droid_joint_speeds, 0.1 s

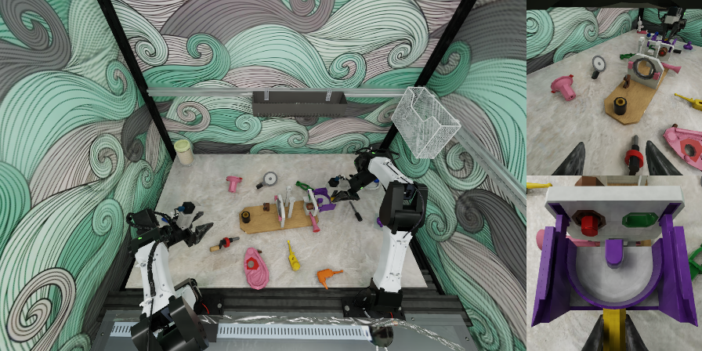R joints -5 127 106 -80 -36 -108, 394 -233 91, -11 60 -79, 98 17 -1, 18. L joints 34 53 36 -47 66 61, 231 273 194, 65 -67 -36, -71 -70 1, 58. Camera -132 66 861, 65 1 -76, 1 -100 0

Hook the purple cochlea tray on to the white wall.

[0.00, 0.00, 0.00, 0.00, 0.00, 0.00, 1.00, 0.00, 0.00, 0.00, 0.00, 0.00, 0.00, 0.38]
